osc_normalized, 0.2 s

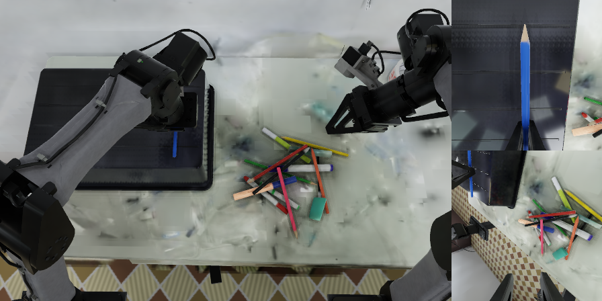R 314 -196 220, -9 62 -78, 27 -74 -62, 30. L 361 106 138, 20 -2 -98, 0 -100 2, 6. Camera 9 -4 877, 37 1 -93, 1 -100 -1

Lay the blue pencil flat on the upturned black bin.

[-0.001, 0.001, -0.002, 0.000, -0.005, -0.001, 0.35, 0.005, 0.000, -0.027, 0.005, 0.022, -0.003, 1.00]
